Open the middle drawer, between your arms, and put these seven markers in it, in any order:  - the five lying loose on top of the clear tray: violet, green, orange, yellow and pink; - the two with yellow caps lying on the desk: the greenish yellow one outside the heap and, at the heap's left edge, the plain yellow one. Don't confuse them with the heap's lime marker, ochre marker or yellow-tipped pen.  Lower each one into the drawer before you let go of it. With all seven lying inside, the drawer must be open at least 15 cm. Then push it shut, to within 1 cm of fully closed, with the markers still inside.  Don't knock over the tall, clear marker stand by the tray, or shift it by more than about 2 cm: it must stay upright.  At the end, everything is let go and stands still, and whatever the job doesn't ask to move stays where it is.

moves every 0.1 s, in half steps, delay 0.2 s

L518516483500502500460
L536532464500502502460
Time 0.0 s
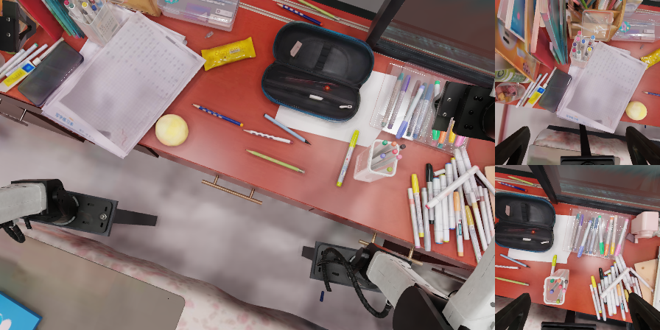C580 R584643300505588547599502484094 L405640334513589543597496478094

L551542448503506505460
L550534446512508507475
L541528452517506508484
L539532459518508512500
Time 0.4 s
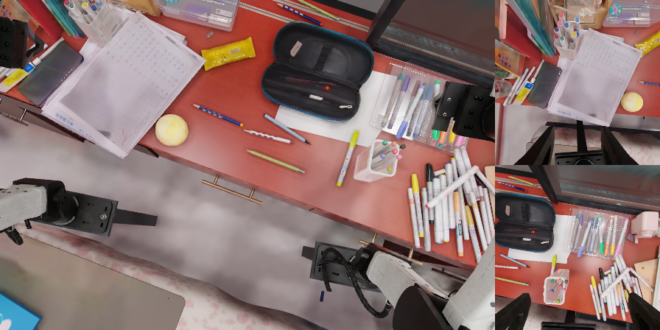C580 R584643300505588547599502484094 L414648326516591539595496470033

L540534463519512516500
L540536463519514518500
L536534464521516519500
L535532466523516519500
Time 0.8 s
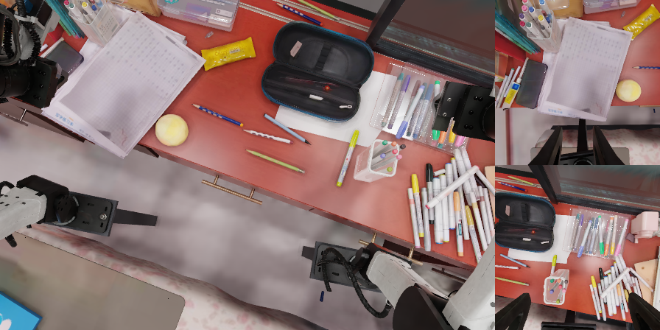C580 R584643300505588547599502484094 L423656316515590541590504457030

L535532466523516519500
L535532468523516519500
L535532468525516518500
L535534468525516518500
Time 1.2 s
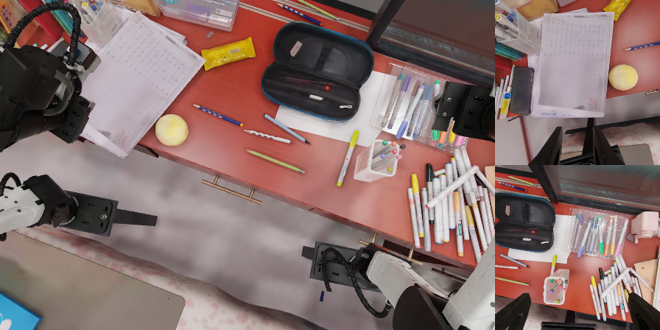C580 R584643300505588547599502484094 L432664306514589543579516441030

L535534468527516518500
L536532472527514516500
L538534472525514516500
L542536473525516516500
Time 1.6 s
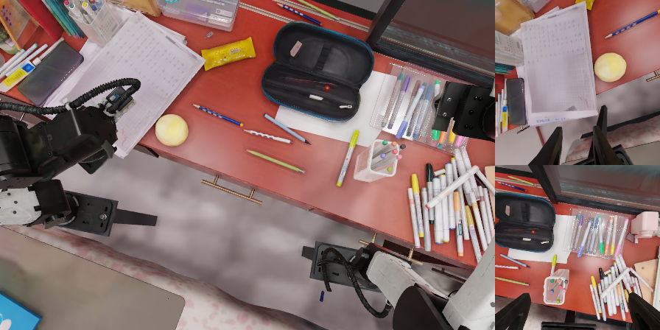C580 R584643300505588547599502484094 L440671297514587548564529429030

L544538470525518516500
L545538468524520514500
L545534468524520512500
L547534467524522514500
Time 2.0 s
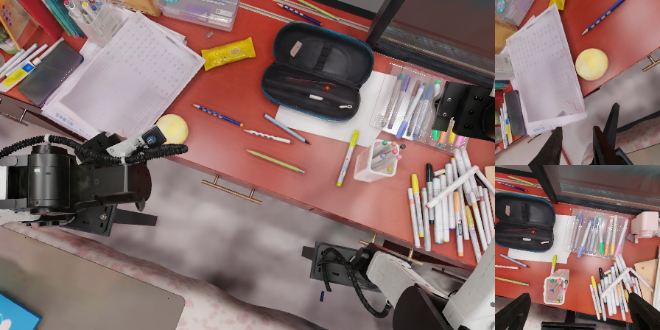C580 R584643300505588547599502484094 L448679289511585552547541422030

L549536467524524514500
L549538467524526514500
L549538465522526515500
L551536464522528515500
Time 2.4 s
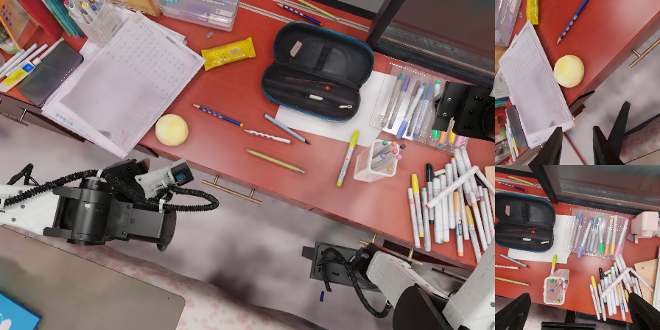C580 R584643300505588547599502484094 L457687280512582556530550419030

L553536464523530517500
L556532463522532515500
L564528461522534515500
L570526457522536513500
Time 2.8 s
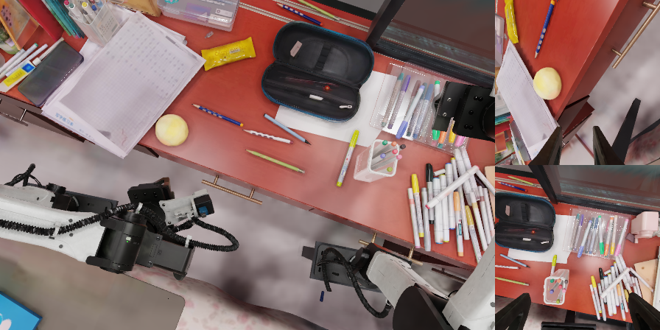C580 R584643300505588547599502484094 L463697273512580559512558419030

L571530461522536513500
L568536466520536513500
L569540470520534513500
L569546478519530512500
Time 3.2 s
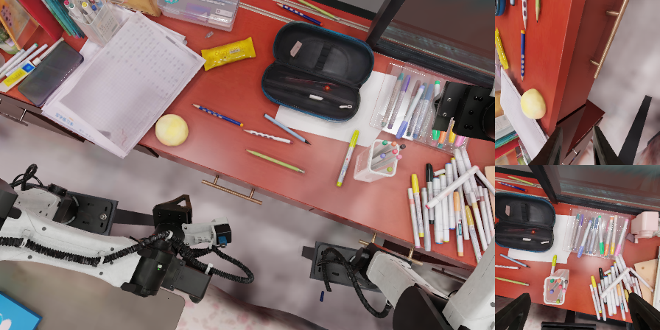C580 R584643300505588547599502484094 L472705265515578561493563422030

L568552484517526508500
L562550492516524506500
L549532498513518503500
L543524506513512501500
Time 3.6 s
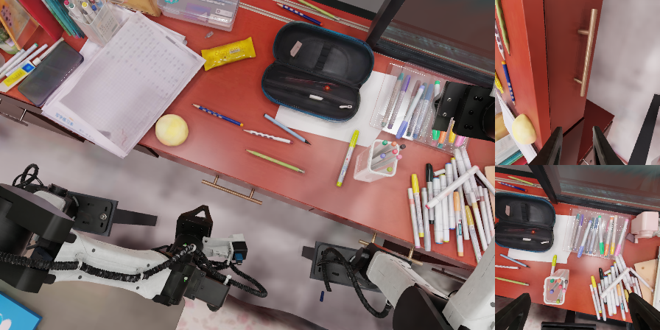C580 R584643300505588547599502484094 L480716261517577562479564426030

L538520513512508499500
L534522518512506499500
L526522522512504499500
L524516521512504499500
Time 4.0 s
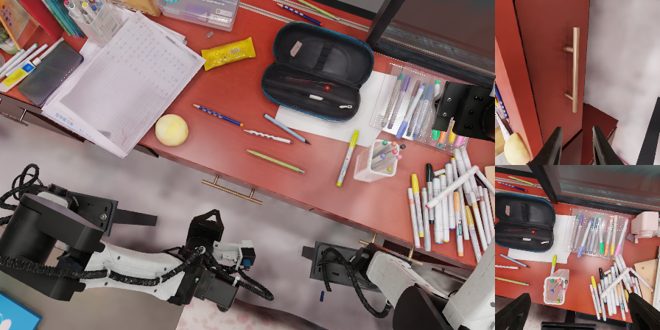C580 R584643300505588547599502484094 L485723260520576562475565428030

L519512518513504501500
L515510519513504501500
L513508519513502501500
L513508519511502501500
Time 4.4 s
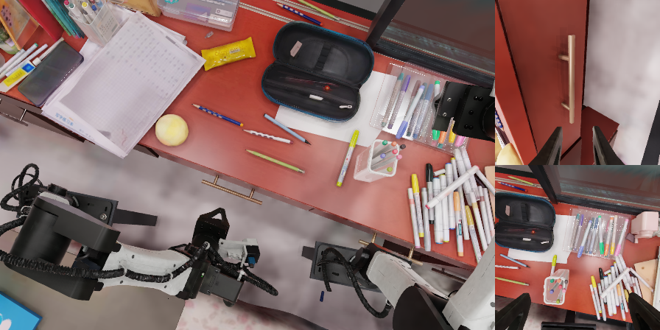C580 R584643300505588547599502484094 L486726261521576561475565428030

L511506520511502503500
L509502518511502503500
L508500516511502503500
L506498515511502501500
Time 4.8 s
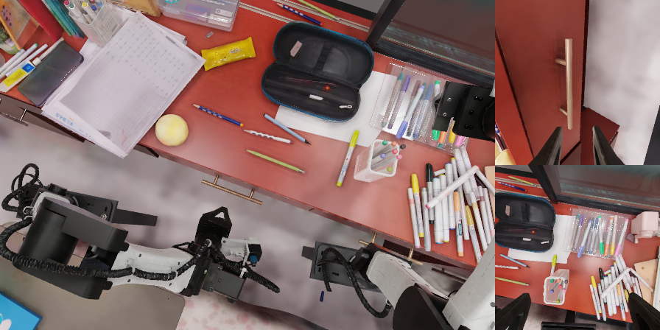C580 R584643300505588547599502484094 L488728262521576561475565428030

L506496515511502501500
L504496515511500501500
L502496516511500503500
L500496516511500503500
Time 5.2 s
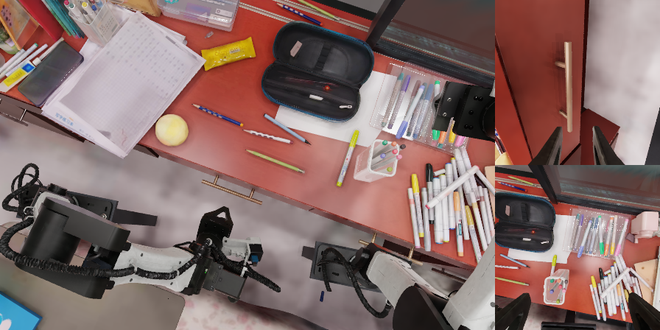C580 R584643300505588547599502484094 L488728262522576561475565428030

L502494514511500503500
L500494508509500502500
L499494504507500502500
L493498504
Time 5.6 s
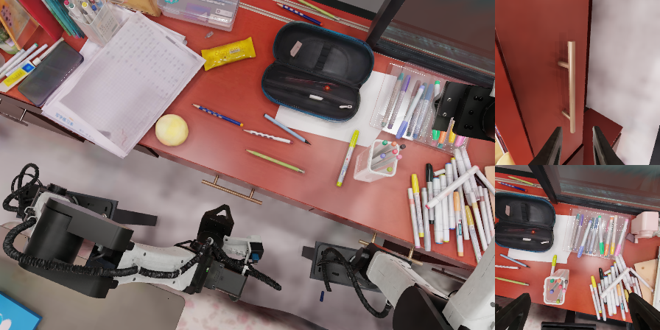C580 R584643300505588547599502484094 L489728263522573564475568431030

L492500502
L492502500
L496502499
hold
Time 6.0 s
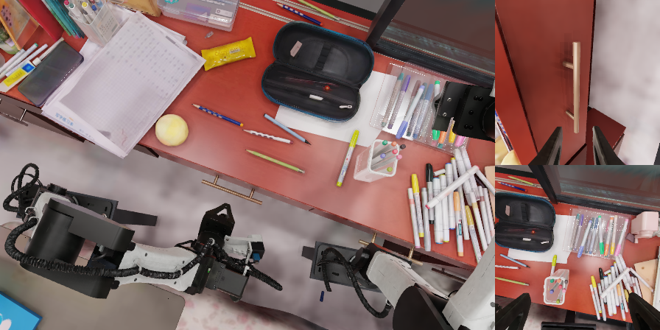C580 R584643300505588547599502484094 L489728264521573565474569432030

hold
hold
hold
L507518521
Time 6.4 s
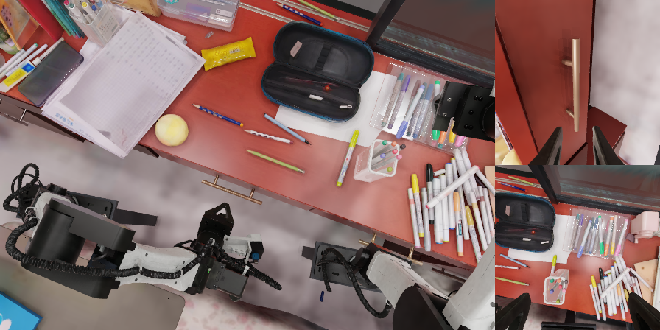C580 R584643300505588547599502484094 L488728264521573566474569432030

L514534540
L516536539
L516538539
L516534529497504497500
L515534527497504495500
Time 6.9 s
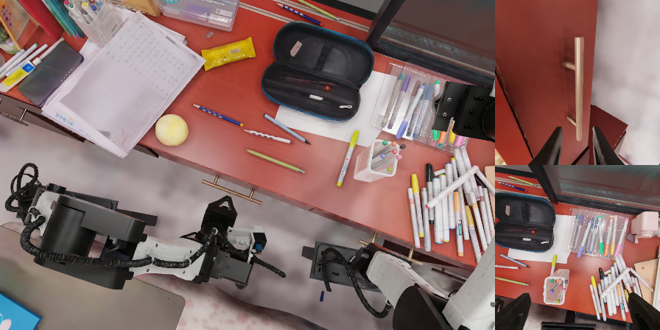C580 R584643300505588547599502484094 L490732270518572566474569432030

L513532526497504495500
L509526518497504495500
L507524513497504495500
L509522510497504495500
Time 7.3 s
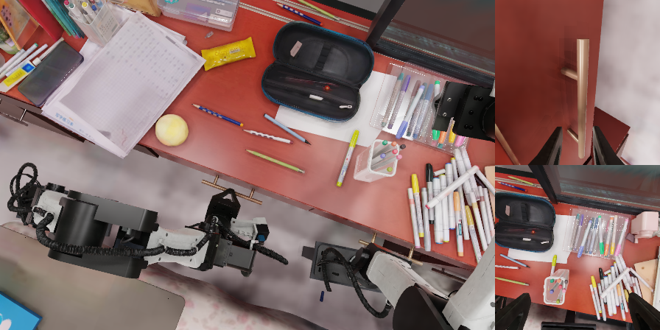C580 R584643300505588547599502484094 L491736274518572567473569433030

L507522513495502497500
L505522513
L505522511
L506520507495502495500
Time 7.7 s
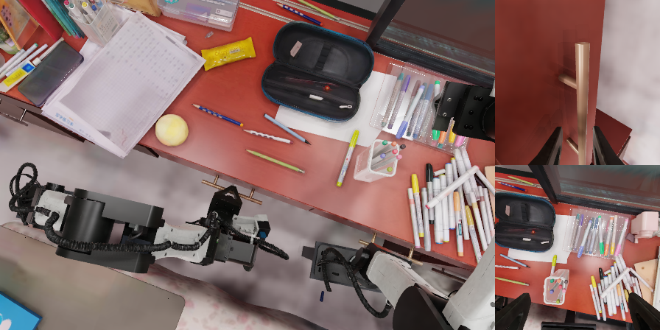C580 R584643300505588547599502484094 L492738276519572567472569433030

L507516502495502495500
L506512500494502493500
L504510499495502495500
L502510500495500495500
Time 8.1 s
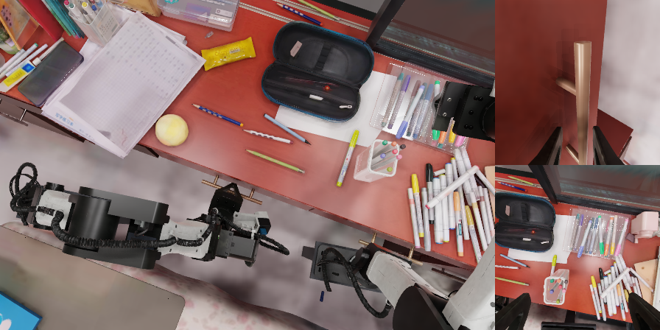C580 R584643300505588547599502484094 L493739277519572567472569433030

L500510498495500495500
L500510498495500495500
L498510499495500497500
L500508498
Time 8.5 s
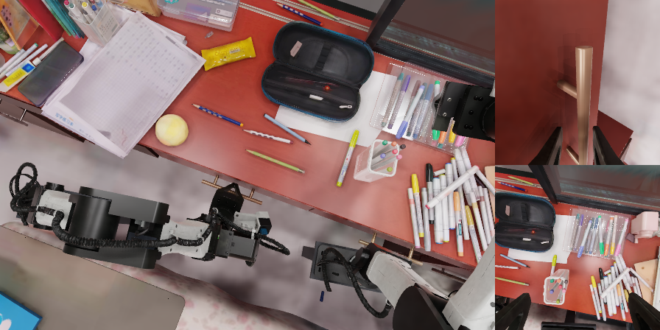C580 R584643300505588547599502484094 L493740278520572567473569433030

L501504498
L499504496
L499502496
L498500499
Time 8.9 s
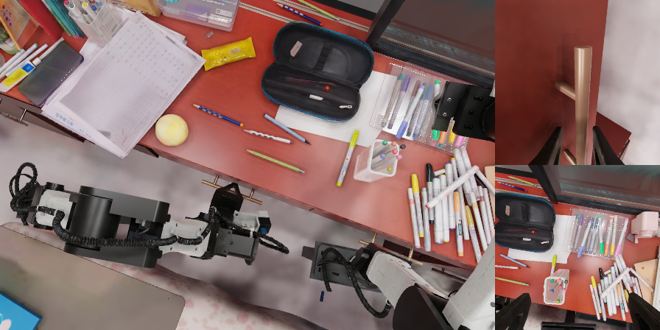C580 R584643300505588547599502484094 L493740278521573565474569432030

hold
hold
R500500500500500500460 L500500500500500500470
R500500500500500500460 L500498500500500500470
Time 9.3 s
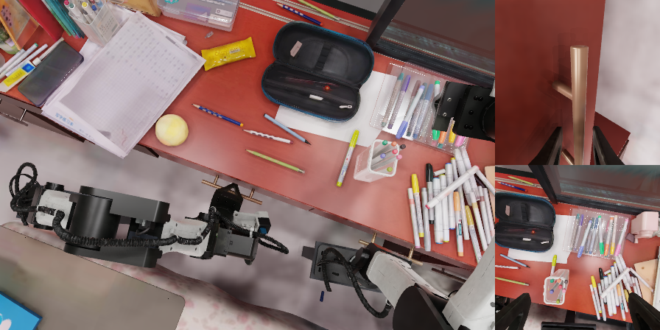C580 R584643300505588547599502484094 L493741277521573565474568432030

R500500500500500500460 L500498500500500500489
R500500500500500500469 L500498502502502501491
R500500500500500500478 L500498502502502501491
R500500500500500500493 L500498502502502501491
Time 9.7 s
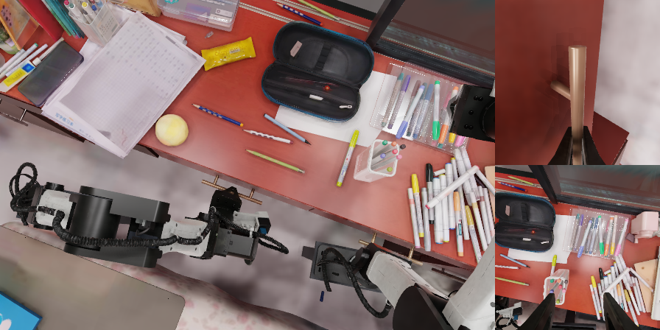C580 R584643300505588547599502484031 L493741277521574565474568431009

hold
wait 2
R489524513498500500500 L496498491
R476548527494502501500 L493498479
R469568539486504503500 L483498459
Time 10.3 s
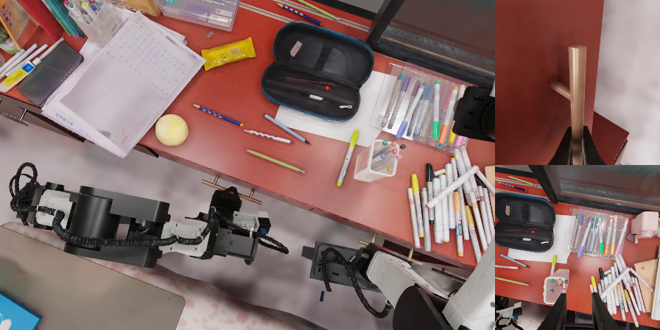C580 R584645301505589546599503485025 L493741277521574565474568431009

R466570546483508504500 L476498440
R474570550478514504500 L468498415
R473576546474518505500 L462496402
R472578542470518506500 L459496397
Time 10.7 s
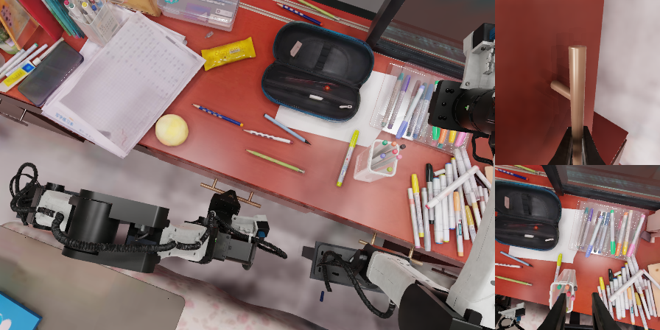C580 R578655306502593538599504485025 L491741272521573565474568431009

R473578538469518506500 L460496399
R472578534469518506500 L460496401
R471572530469518506500 L462496400
R472568526470518506500 L462496400
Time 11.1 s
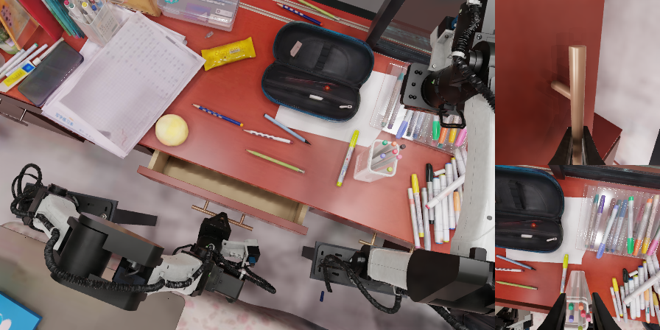C580 R573669313500598520598504479025 L486741258522573565474569432009

R472566520470516506500 L460496399
R473574507469516506500 L460496399
R471576501469514506500 L459496397
R471578491469514506500 L459496397
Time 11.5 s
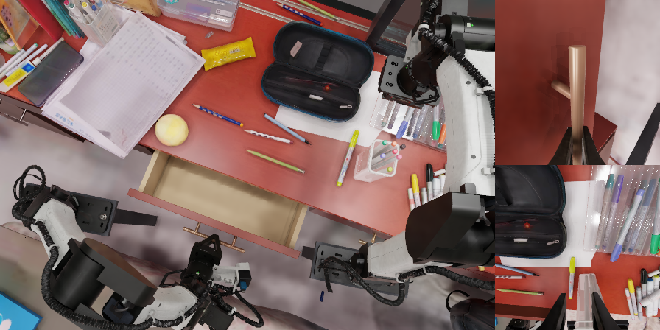C580 R568684317497600502596503471025 L480741243522572566474570433009

R473576484469514508500 L462496400
R479558481475510506500 L470496423
R480554472477508508500 L472496433
R479550468481506507500 L476496440
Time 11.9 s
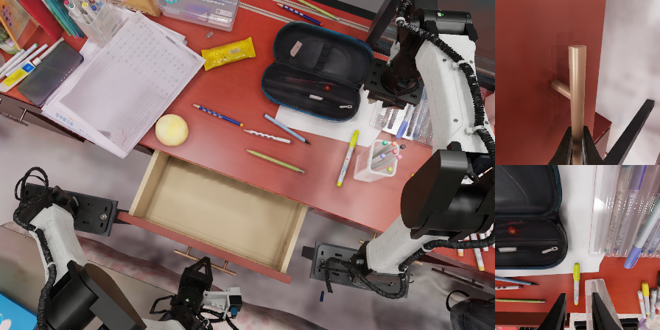C580 R567693318496600492594501467025 L476741232522572566475570433009

R479550466481506507500 L477496442
R479548468481504507500 L477496444
R481536476485504506500 L482496453
R481530476487504505500 L487496464
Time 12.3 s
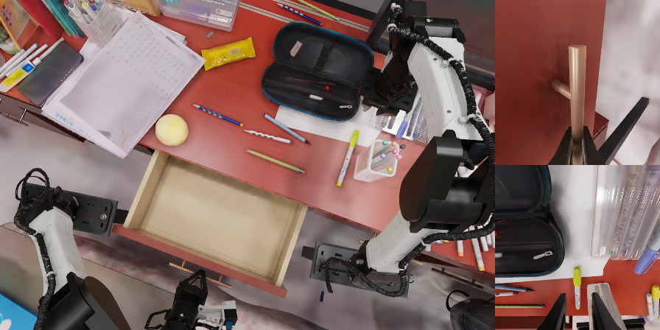C580 R566700315495599487594500465025 L474741226522571567475570433009

R483526475489502505500 L489496472
R482526472487502505500 L489496474
R482526472487502505500 L489496474
R483526473489502505500 L489498472
